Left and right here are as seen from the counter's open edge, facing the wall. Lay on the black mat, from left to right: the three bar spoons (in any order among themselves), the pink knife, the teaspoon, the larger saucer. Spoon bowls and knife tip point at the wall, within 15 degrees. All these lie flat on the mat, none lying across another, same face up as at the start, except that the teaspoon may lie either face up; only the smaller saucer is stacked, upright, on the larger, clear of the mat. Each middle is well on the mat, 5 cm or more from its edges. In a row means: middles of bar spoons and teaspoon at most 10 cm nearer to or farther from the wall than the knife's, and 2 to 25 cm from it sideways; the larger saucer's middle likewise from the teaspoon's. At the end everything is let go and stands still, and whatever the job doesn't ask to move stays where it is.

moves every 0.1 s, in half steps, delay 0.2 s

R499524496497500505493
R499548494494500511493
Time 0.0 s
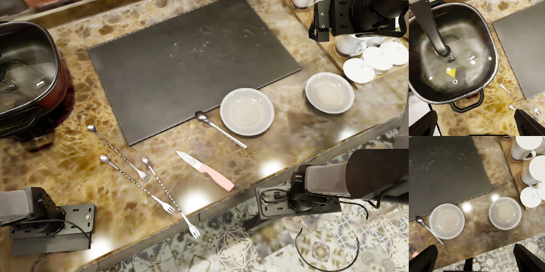C566 R565603354494588548599500512092 L389603338495589546600502507092

R497590485484498527482
R492610482481496541486
R486624479475494558477
R478630481473492570483
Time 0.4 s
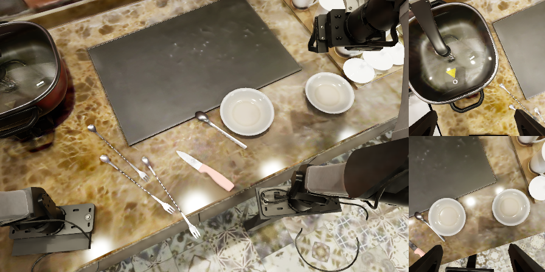C566 R566612353491591541599506510080 L389603338495589546600502507092

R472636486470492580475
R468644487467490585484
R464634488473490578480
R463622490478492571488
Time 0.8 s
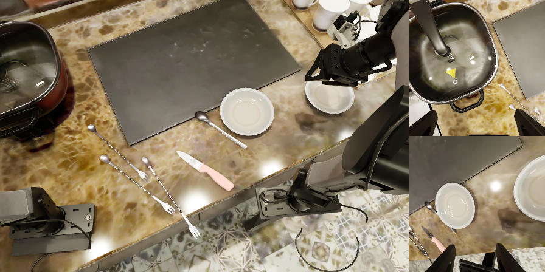C566 R567639348460590520591540500046 L389603338495589546600502507092

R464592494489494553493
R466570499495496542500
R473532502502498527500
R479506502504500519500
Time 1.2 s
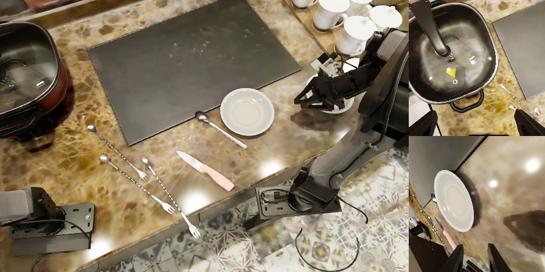C566 R564661346434575505575566493031 L389603338495589546600502507092

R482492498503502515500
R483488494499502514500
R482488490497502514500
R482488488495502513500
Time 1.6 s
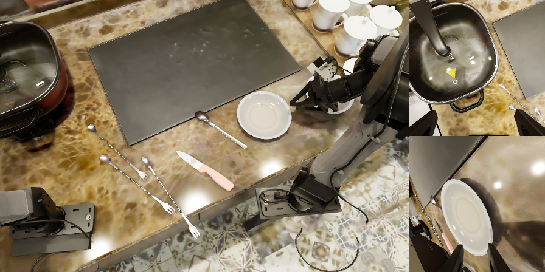C566 R563665347431573506572569496030 L389603338495589546600502507092

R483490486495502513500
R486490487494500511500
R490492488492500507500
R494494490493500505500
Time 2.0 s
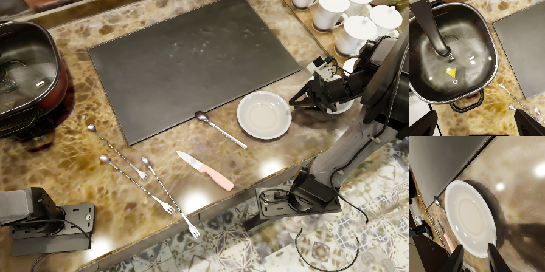C566 R562664347429570507570571496030 L389603338495589546600502507092

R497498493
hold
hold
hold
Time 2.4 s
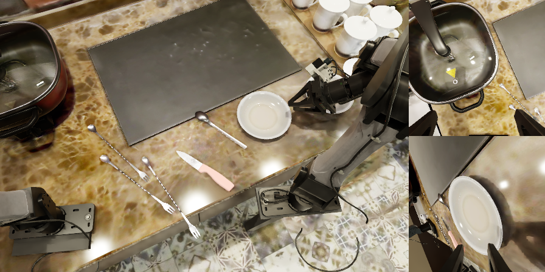C566 R561663346427568506568573494030 L389603338495589546600502507092

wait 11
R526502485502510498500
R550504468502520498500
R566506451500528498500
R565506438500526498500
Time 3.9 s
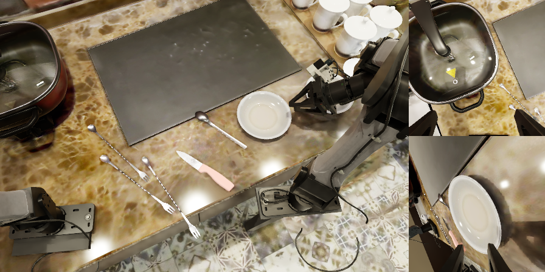C566 R562663346427568506567573493030 L389603338495589546600502507092

R537500453501512496500
R511494468
R492492480503492495500
R485492484501492496500
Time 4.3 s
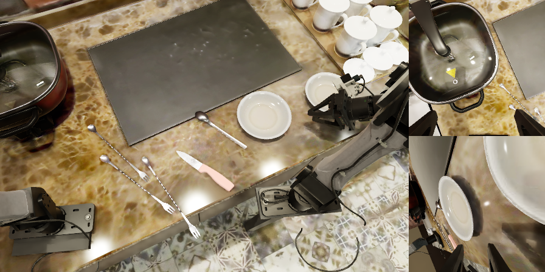C566 R575665339429567521564574479030 L389603338495589546600502507092

R485492484501492496500
R485494484500494498500
R488494487500494498500
R491496492
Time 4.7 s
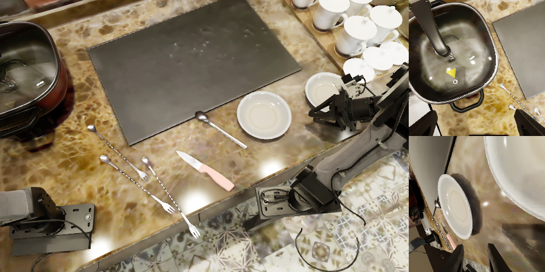C566 R575665338429568520565574481030 L389603338495589546600502507092

R495500497
hold
hold
hold
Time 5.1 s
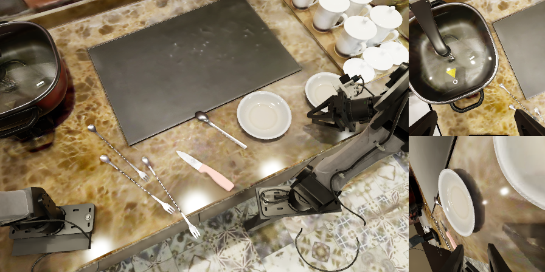C566 R573664337429568519566573482030 L389603338495589546600502507092

hold
R481518504
R461536508
R450548516
R459550530505506497500
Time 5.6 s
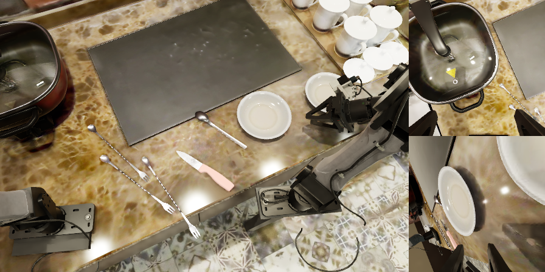C566 R572665337429568518565574483030 L389603338495589546600502507092

R473538541509510496500
R482530545511514496500
R491520543511514496500
R496514538511514498500
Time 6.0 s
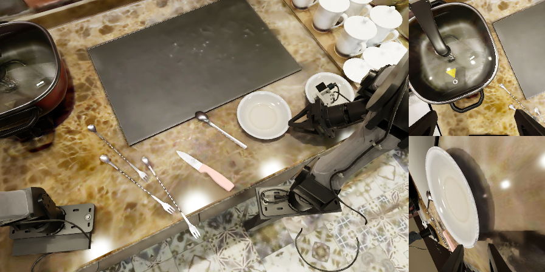C566 R562672335428568511566573483030 L389603338495589546600502507092

R503506535511512498500
R506502530510510500500
R506500528508508502500
R507500526508508502500
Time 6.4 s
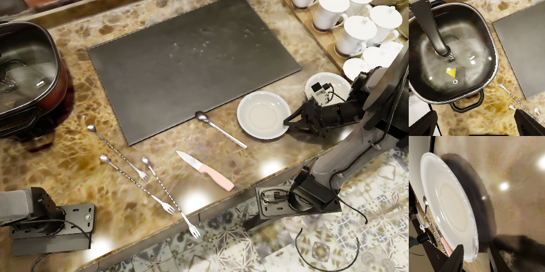C566 R560674337429569513567572482030 L389603338495589546600502507092

R507500526508508502500
R505500526508508502500
R506500522508506502500
R505500515506504501500
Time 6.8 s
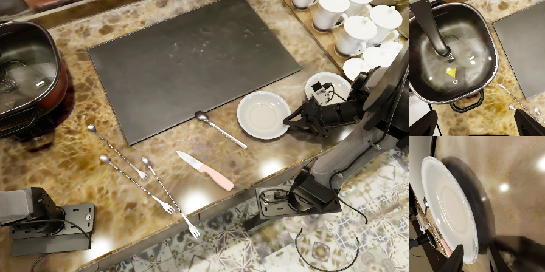C566 R560674338429569515567572482030 L389603338495589546600502507092

R504500511
R503500507
hold
hold
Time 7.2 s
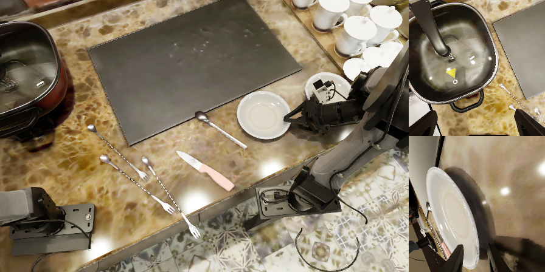C566 R560674340429568518566573483030 L389603338495589546600502507092

hold
R502502500498500500470
R502502500498500500470
R500502498498500500489
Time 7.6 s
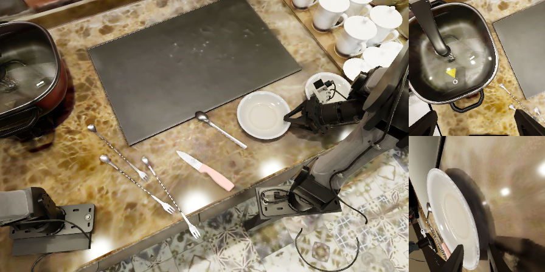C566 R560674340429568519566573483021 L389603338495589546600502507092

R503504497
R503504497
R503504497
R503480497
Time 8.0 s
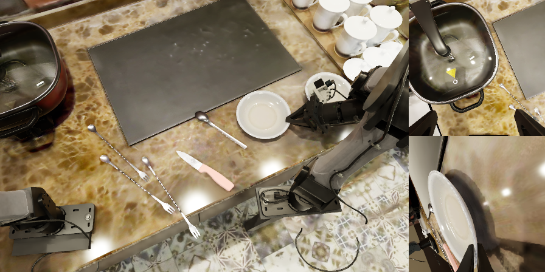C566 R560674340429567519565574483006 L389603338495589546600502507092

R503458497
R498420518498502498496
R490388535500506498496
R475398578500516502496
R460422608498526510496
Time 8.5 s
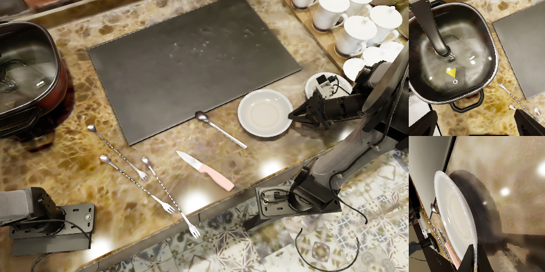C566 R562669343430569519567572483005 L389603338495589546600502507092

R449458630494536517496
R455476652498546518496
R463486670502548519496
R467484681509548516496
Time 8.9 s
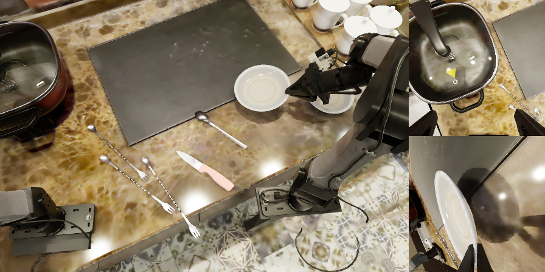C566 R557661358434572523568569477005 L389603338495589546600502507092

R472490674513542515496
R477496661516534512496
R488516622514524509496
R496530593515516505496
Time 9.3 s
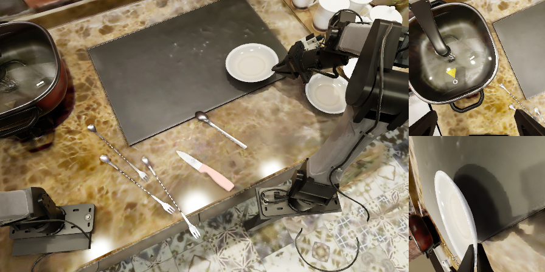C566 R551664380437570532559571462005 L389603338495589546600502507092

R501526560516510503496
R500516545518504502496
R503510533515504497496
R503506525511504496496
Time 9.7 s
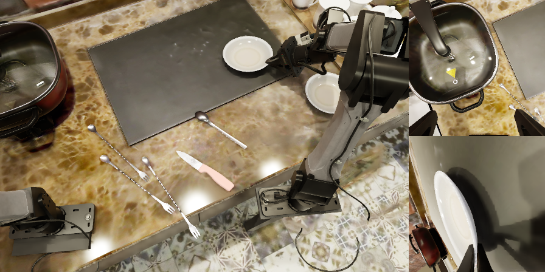C566 R549670390436567537553574458005 L389603338495589546600502507092

R504506519509504496496
R505504515507502495496
R505504515507502495496
R505504513507502495496
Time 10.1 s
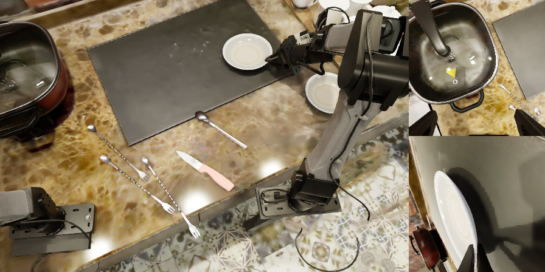C566 R549671392436566539553575460005 L389603338495589546600502507092

R505504513507502497496
R504504509505502497496
R503504505
hold
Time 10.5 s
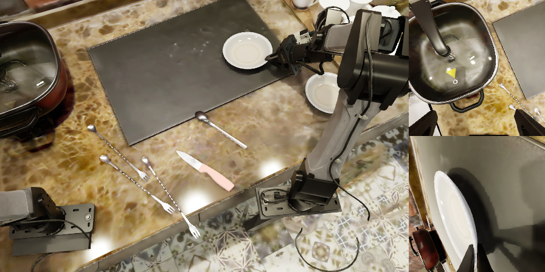C566 R550671393437566541553575461005 L389603338495589546600502507092

R501504496
R501504496
R499502496
R499502494
